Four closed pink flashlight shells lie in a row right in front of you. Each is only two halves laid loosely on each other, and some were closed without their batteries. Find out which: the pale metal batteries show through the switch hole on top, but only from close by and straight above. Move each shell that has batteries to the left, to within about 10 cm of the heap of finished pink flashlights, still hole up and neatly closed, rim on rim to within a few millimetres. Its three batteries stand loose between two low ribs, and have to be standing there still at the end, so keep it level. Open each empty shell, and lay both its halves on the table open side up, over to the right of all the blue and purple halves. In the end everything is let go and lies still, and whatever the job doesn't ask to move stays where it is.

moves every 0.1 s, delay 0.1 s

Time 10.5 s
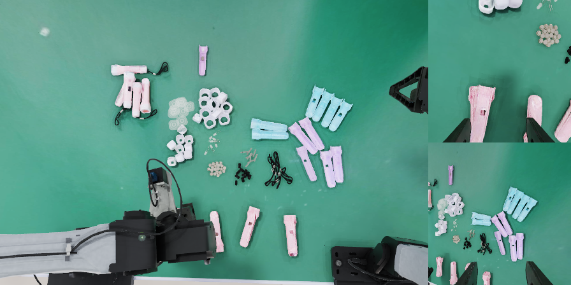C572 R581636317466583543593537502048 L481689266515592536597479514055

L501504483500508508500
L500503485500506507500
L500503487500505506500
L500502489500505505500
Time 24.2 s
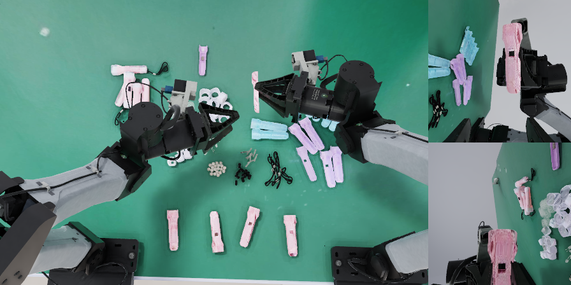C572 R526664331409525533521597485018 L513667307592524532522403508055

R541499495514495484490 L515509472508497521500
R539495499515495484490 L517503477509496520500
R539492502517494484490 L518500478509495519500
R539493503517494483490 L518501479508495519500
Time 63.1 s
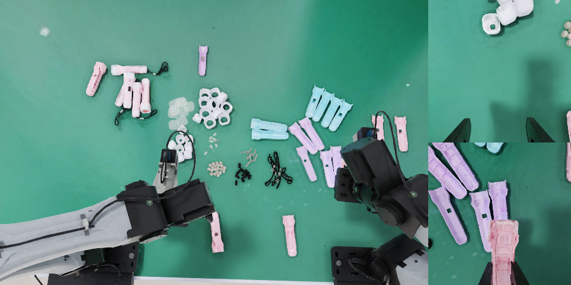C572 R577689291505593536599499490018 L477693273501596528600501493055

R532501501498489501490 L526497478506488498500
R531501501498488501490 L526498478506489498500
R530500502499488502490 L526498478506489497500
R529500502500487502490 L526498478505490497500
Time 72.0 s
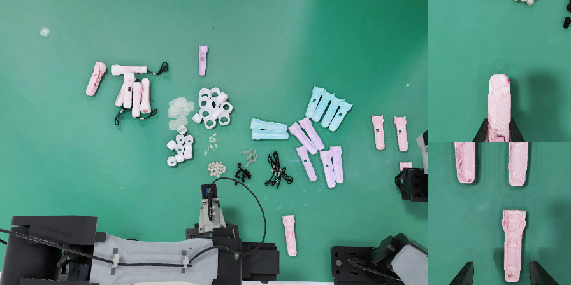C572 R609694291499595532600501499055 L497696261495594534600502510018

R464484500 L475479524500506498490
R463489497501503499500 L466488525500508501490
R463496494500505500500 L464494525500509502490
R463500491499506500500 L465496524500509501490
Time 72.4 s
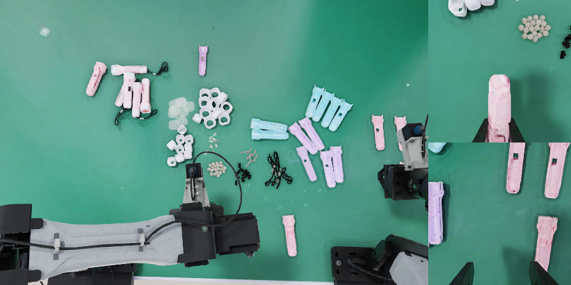C572 R595688292499593536600499506055 L489689270498594533600499508018

R464504486497507501500 L466497524500509500490
R465506483497508500500 L468498524500510500490
R468507481498509500500 L469498523499511500490
R470508480498510499500 L470499521498511500490
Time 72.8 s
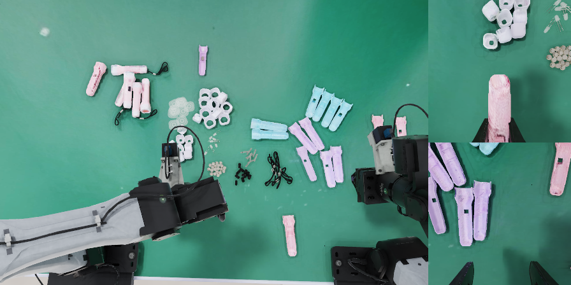C572 R580687290496593537599501510055 L477689280499594534600500505018

R473507478499511499500 L470500520498512500490
R475507476499511498500 L471501519498513500490
R478508474499511498500 L472501519498513500490
R479507474500511498500 L473501519498514500490
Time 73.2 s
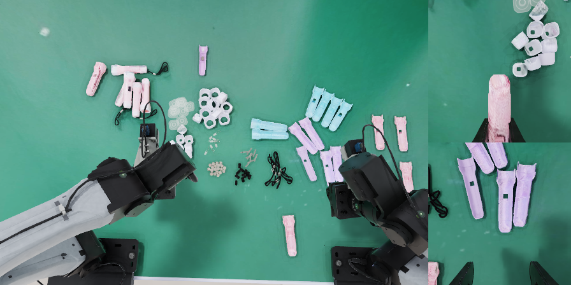C572 R565689281495594534599502511055 L464688291500594534600500501018

R480505474501510499500 L474501519498514499490
R480504474502510499500 L474501518498514499490
R479501474503510500500 L475501518498515499490
R477499475504510501500 L477501519499515498490
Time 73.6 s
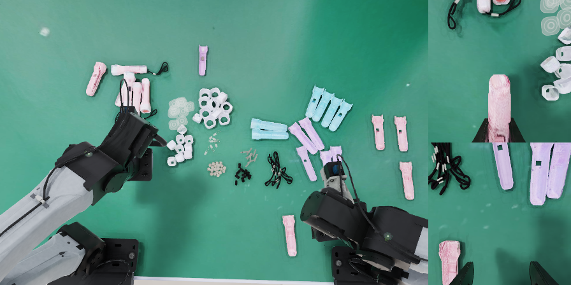C572 R558692271497595531599499512055 L454688298500595533600501498018

R475497476505509503500 L478501520499515498490
R474497477504509503500 L479502521498515498490
R477497480504508503500 L480500523499515497490
R479497482504507503500 L482495528501515496490
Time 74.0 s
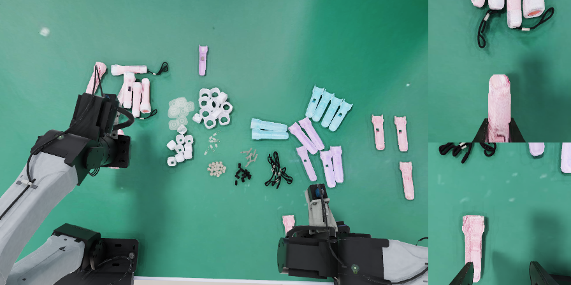C572 R550693261500595532599497510055 L442690305501596529600502493018

R482496487503506504500 L483491532503514496490
R485496492503505503500 L482491533503514496490
R490495497503503503500 L482491534504513496490
R493495500503502503500 L483492536504513496490
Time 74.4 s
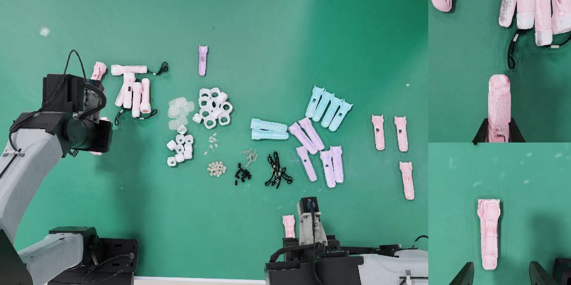C572 R546694255501595532600497505055 L432691313503596527599501486018

R494495502503501503500 L487492539504512496490
R495495502503500502500 L489492542504511496490
R495495502503499502500 L500498541505510496490
R495495503503499502500 L508503538505510496490
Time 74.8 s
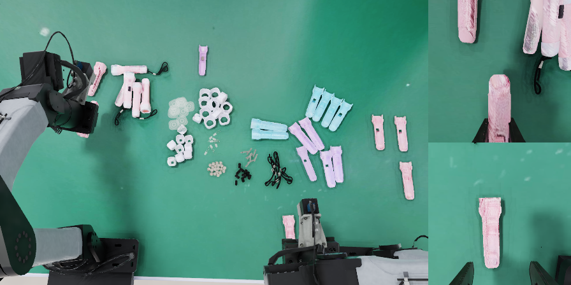C572 R545694255500594533600498504055 L425691326506596527598500478018

R496496503 L512503525504508496490
R498497502 L512506517503506496490
L512506514504505496490
L512509511503505496490
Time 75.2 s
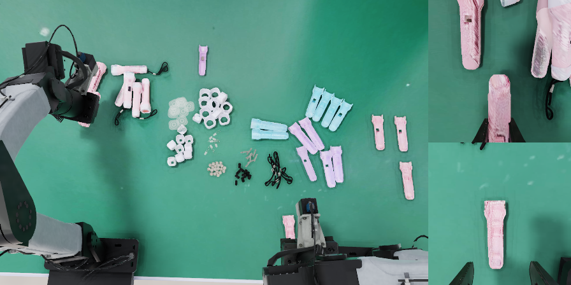C572 R544693256499594535600499504055 L424696332507596528597500475018

L513506507502505496490
L513507503501504496490
L513508502501504496490
L513510500501504496490
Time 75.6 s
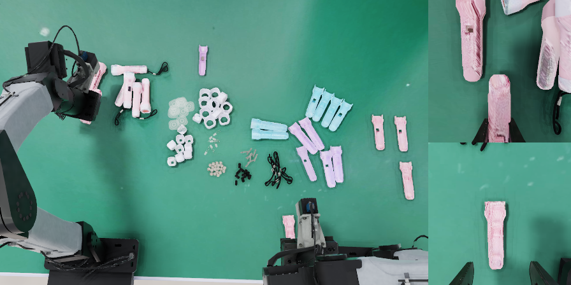C572 R544693256499594535600499504055 L424697334507595529597501474018

L514512497500504496490
L514509497499504495490
L514508497499503495490
L514508498500503496490
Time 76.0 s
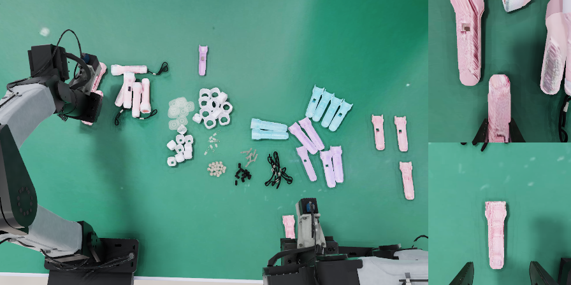C572 R544692256499594535600500504055 L424700334507595529596501474018

L513507499500503496490
L513506498500503496490
L513504498500503496490
L513502498500503496490
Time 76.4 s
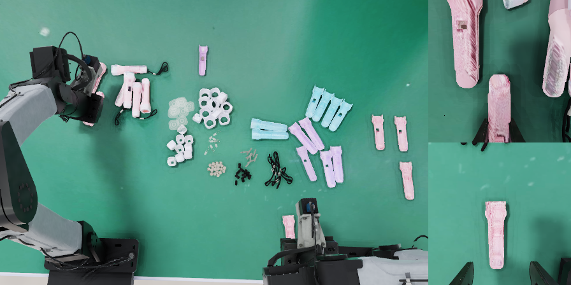C572 R544692256499594535600500504055 L424702334507595529596501474018

L513502498500503496490
L513502498500503496490
L512501499500503496490
L508500500501502497490
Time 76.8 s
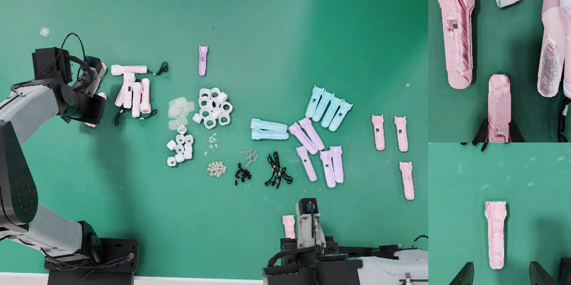C572 R544692256499594535600500504055 L426702334509595529596499472018

L505500500
L502500499
hold
hold
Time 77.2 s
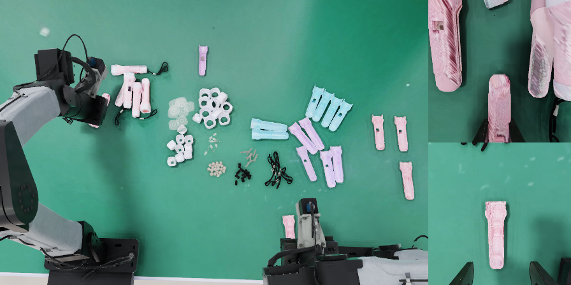C572 R544692256499594535600500504055 L428703333512595529596497471018

L499498501
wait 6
R498505505 L499499501500500500538
R496510510 L499498501500500500538
R498515513500499499500 L500498501500500500522
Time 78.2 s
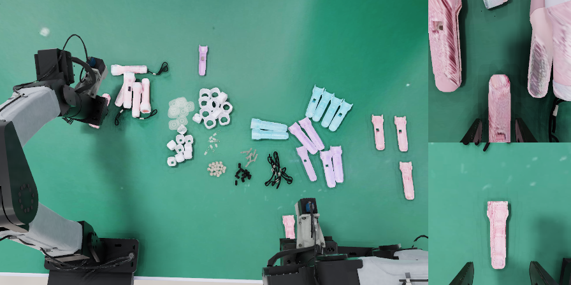C572 R543693256497594535600502505055 L428703333512595529596497471044

R504519513500498496500
R510520511500498493500
R513517508500498493500
R512517505500499494500
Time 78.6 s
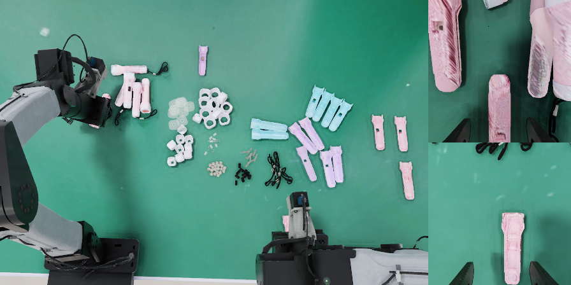C572 R539695259494594535600504506055 L428703333512595529596497471055

R512517504500500495500 L499498501
R513518505500500494500 L499498502
R513517505500500494500 L499498502
R513516504500500495500 L499498503
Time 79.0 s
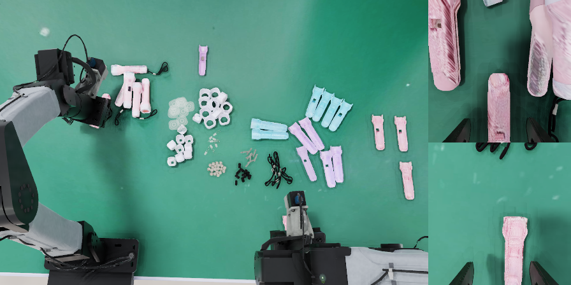C572 R539698260494593535600504507055 L428703333512595528596497471055

R513517503499500495500 L499499502
R514515503499501495500
R514512502499501494500
R514510502500501495500
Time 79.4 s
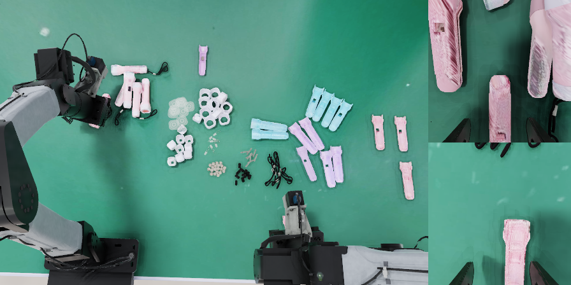C572 R539699260494594535600504508055 L428702334512595529596497471055

R513510502500501495500
R513509502500501495500
R513509502500501495500
R510507502500501496500
R506505502
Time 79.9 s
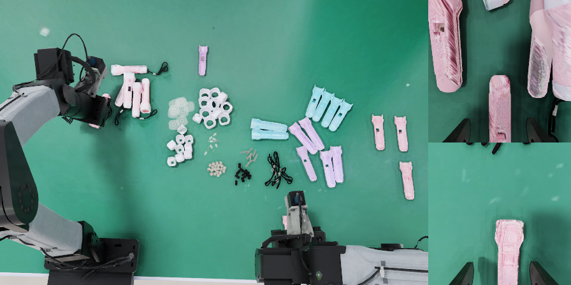C572 R541701261497594535600501508055 L428702334512595529596497471055

R503502501
hold
hold
hold
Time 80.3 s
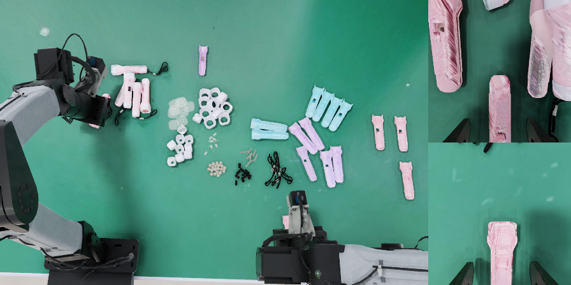C572 R542702261499594535600499507055 L428702334512595529596497471055

R500500500500500500460
R500500500500500500460
R500500500500500500476
R500500500500500500492
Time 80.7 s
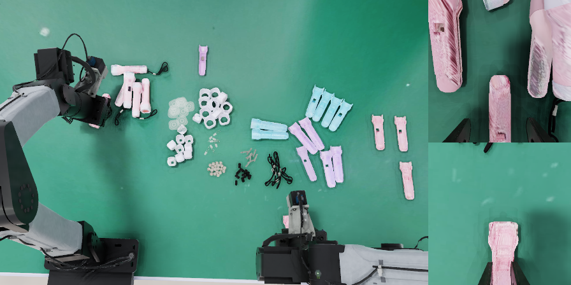C572 R542702261499594535600499507018 L428702334512595529596497471055

R500500500500500500493
R500500500500500500493
R500491500 L500492500
R501481501 L501483500
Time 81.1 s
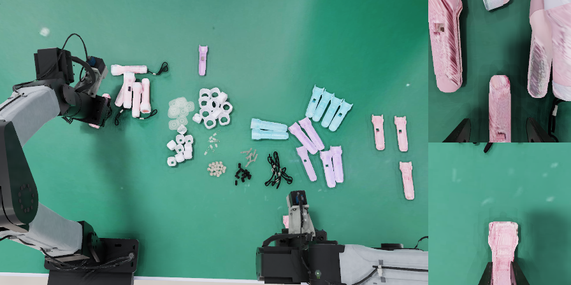C572 R543702261499594535600498507018 L428702333512595528596497471055

R503470506500501502490 L500471501
R499462511500501506490 L500460503
R505466518500501506490 L499457505504500501500
R512473522500500505490 L499458505504500501500
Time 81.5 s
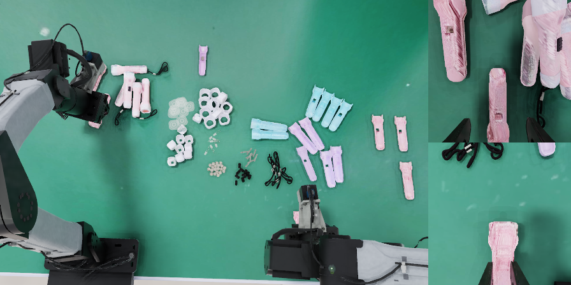C572 R547695263502594535600497504018 L428695333512596526596496471055

R517481525500499503490 L499468503
R521487525500497502490 L499476502
R526494524500496499490 L500485501
R530498523499494498490 L500491500
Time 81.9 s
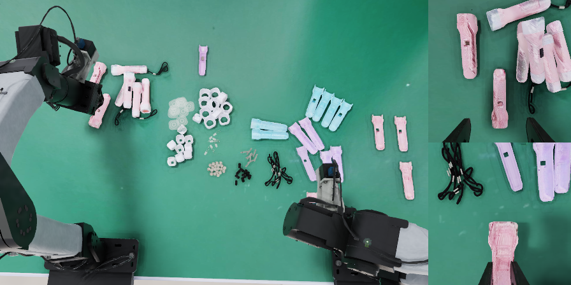C572 R554689273499593536600502498018 L427686334512595528596497471055

R531500522498494498490 L500494500
R531500520498493498490 L500494499
R529500519499491498490 L500494499
R528499519499491499490 L500494499
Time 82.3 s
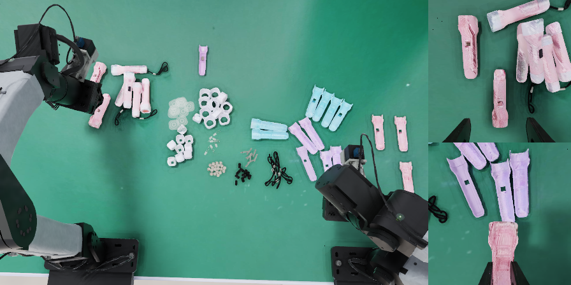C572 R567689282502594535600500493018 L427685334512595528596497471055

R528499517499491500490 L500495500
R528499515499490500490 L500497500
R529500512499490500490
R529500511499490501490
